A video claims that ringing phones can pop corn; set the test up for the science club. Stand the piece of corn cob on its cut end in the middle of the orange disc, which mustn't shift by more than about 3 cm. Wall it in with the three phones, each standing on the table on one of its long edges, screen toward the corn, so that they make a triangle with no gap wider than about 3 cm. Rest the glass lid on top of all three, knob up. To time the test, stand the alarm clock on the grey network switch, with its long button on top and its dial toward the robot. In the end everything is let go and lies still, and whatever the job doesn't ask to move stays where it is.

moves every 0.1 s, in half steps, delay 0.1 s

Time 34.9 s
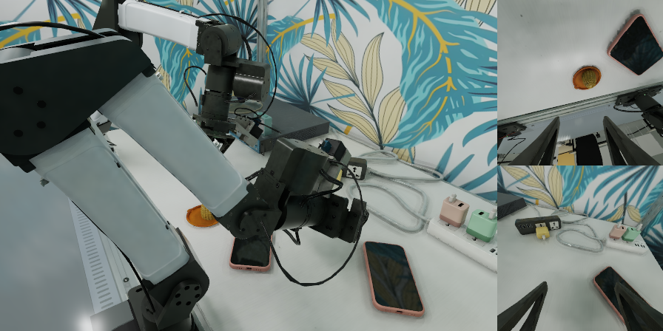C529 R541587367570541559568489427094 L476582400481595474538483409059

R480516513481486512500 L502436543508550468500
R479512511481486512500 L503438542510550469500
R481508512482484510500 L504440540510550469500
R479506511482484510500 L504440540511550467500
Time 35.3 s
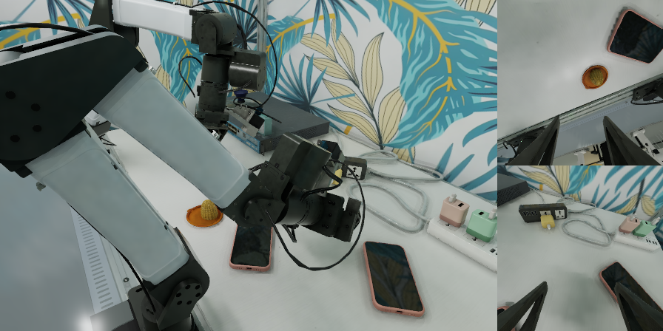C529 R538590368563551558573487433094 L477578406487598486510487401059

R475506510482484510500 L504442540511552467500
R473508509483484513500 L501444540513552468495
R473506509483484513500 L501450540513552471495
R472504507483484513500 L503456537513552471500
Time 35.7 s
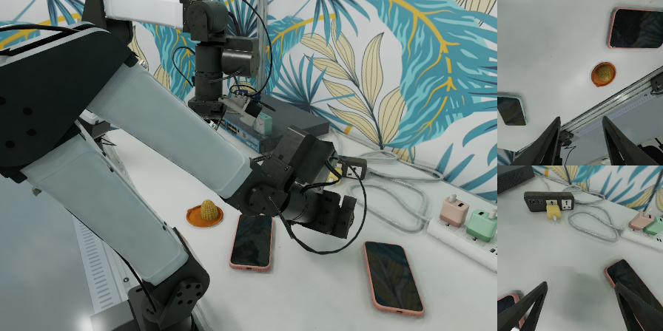C529 R535592369557560557577486438094 L476574411496600495485494401055

R468502506484482511500 L507456535514552469500
R466502502484482511500 L508456533513552468500
R465500504484482511500 L512452531512552465500
R463500503483482513500 L513452529512552465500
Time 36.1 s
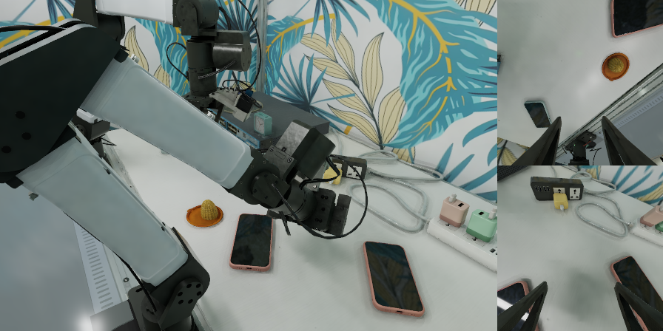C529 R531594369550567555582485444094 L476572417504600503461505408055

R463498503483482513500 L515452528512552465500
R462498497484482511500 L515454528512552465500
R461498495484482511500 L515454528512552465500
R459498494484482514500 L518452528512552465500
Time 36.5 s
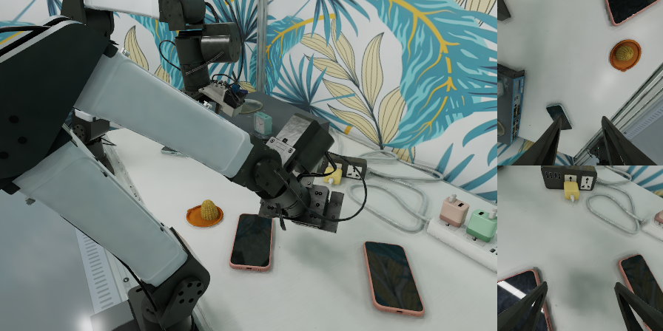C529 R527594368542574553586486451094 L475570421515598509440516422055

R458496495484480514500 L521450527512552465500
R455496496484480514500 L521450527512552465495
R452496494484480514500 L522452530512552465495
R451498491484480514500 L522452533513550463500
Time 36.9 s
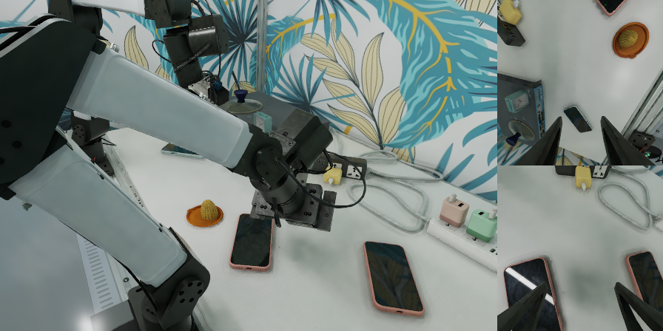C529 R522595367534580550590487459094 L475568425527596510423528442050

R452496489484482514500 L523450531511550462500
R452498487484482514500 L524448529511550462500
R452498487486480515500 L525448527511552462500
R451498484484480514500 L526446526511552462500
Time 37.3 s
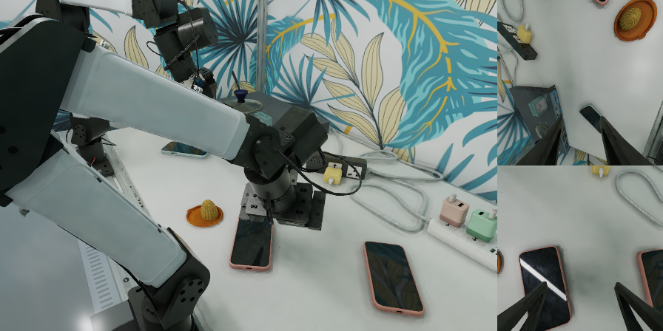C529 R516595365526585546594490466094 L475566430539592509415540464050

R449498483486480515500 L525448525511552462500
R447496484486480515500 L524446522511552462500
R448496482486480515500 L523446519511554462500
R449498483486482515500 L524446515509552463500
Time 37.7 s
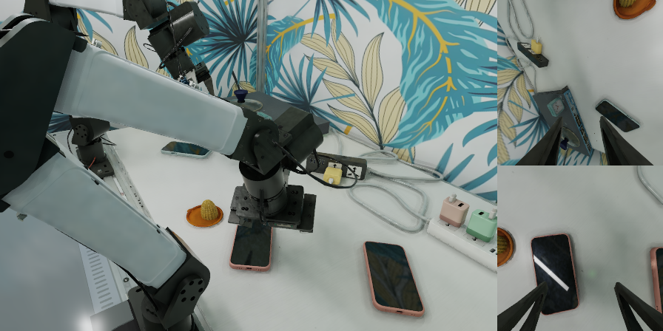C529 R510596363518589541596493474094 L475564436550586507414550489050

R454498483489482514500 L523448509507548466500
R457496485490484513500 L521448504504544467500
R469492490495488509500 L519452495501532472500
R471490494496490507500 L518454494499528476495
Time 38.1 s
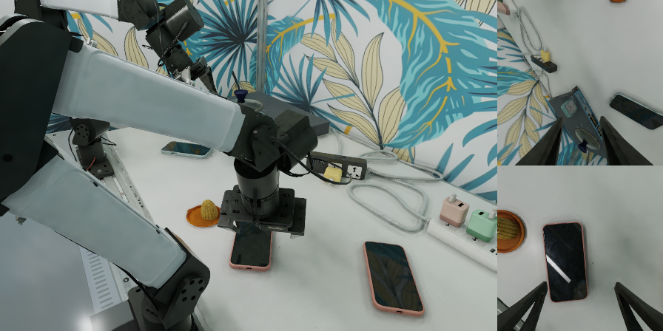C529 R506597361512592537598496479094 L476562439556583502417556506050

R474492493496490507500 L517456496499526476495
R470494491495490509500 L513456501497526475500
R471494489494490510500 L511454502498526473500
R470494491494490510500 L513452498498526473500
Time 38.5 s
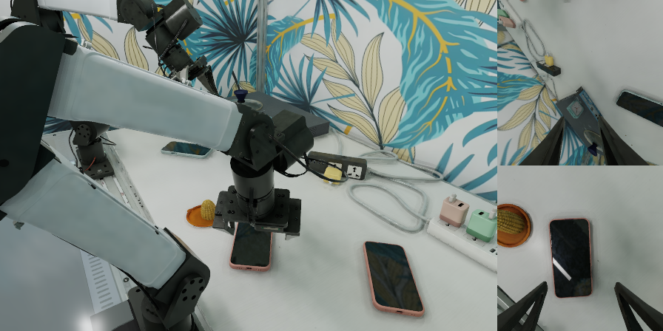C529 R503598360509593535598498482094 L476561441560580498421559518046

R475492494495490509500 L514454492496520476500
R480490497497492505500 L515458491494514480500
R487490499500494504500 L512460491493510481500
R489490498500496504500 L511462493492506483500
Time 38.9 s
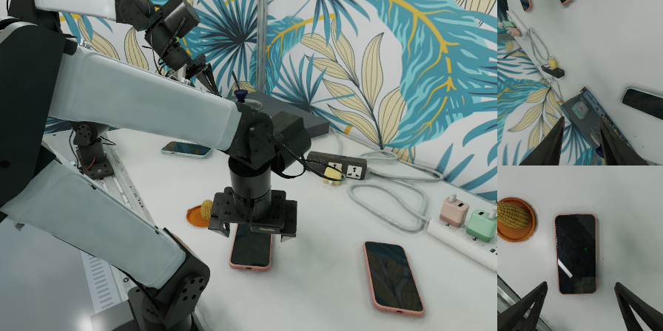C529 R501598359506594534599499484094 L476560441561579495424561524046

R489490498 L511462493492504483500
R489490498 L509466494493504484500
R491490499 L506474494495502490500
R493494500 L504486498497502493500
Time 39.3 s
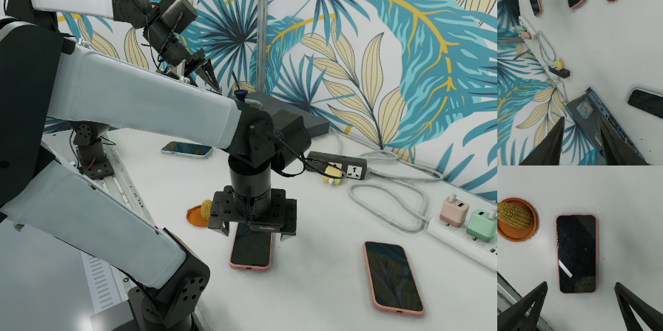C529 R501597359506594534599499485094 L477556440567574492429566524046

R494498499 L503496499
R496500500
hold
hold
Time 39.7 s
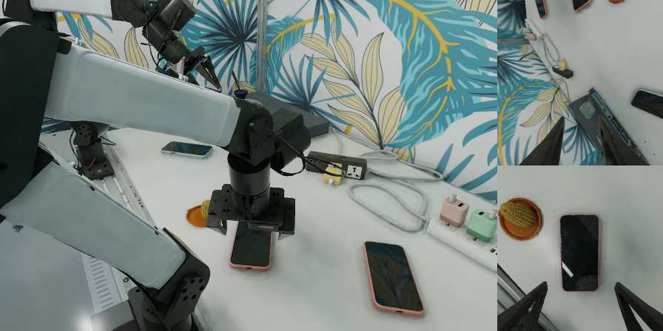C529 R500596359504594534599501486094 L478555440567573490430567524046

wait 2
R500518504
R497534505500498500500
R495542504
R494550499
R498544499
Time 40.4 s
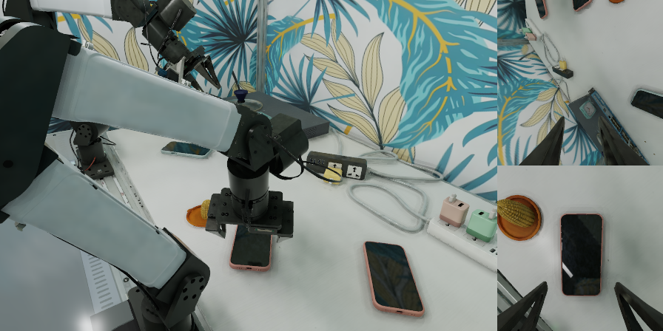C529 R499600359503594534599501488094 L478555440567573490430567524046

R500540500
R500532500
R498530499
R498530499
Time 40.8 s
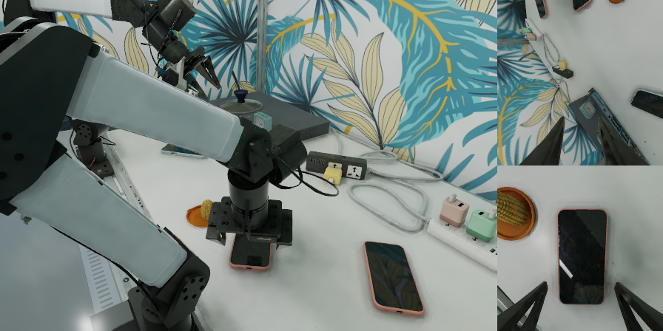C529 R500603360504594535599500488094 L478555440567573490430567524046

R497532498
R495534497
R495530497
R496524495
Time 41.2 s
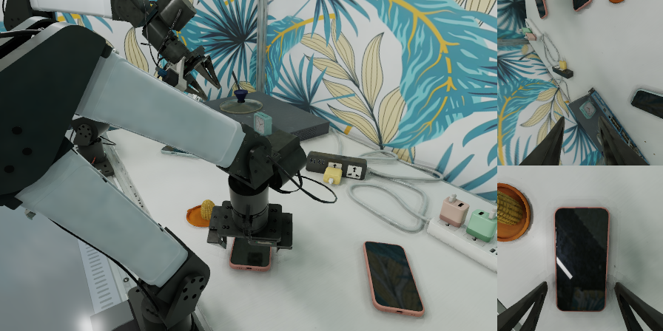C529 R500606360504594535599500488094 L478555440567573490430567524046

R496520495
R496518495
R493518493
R492518490
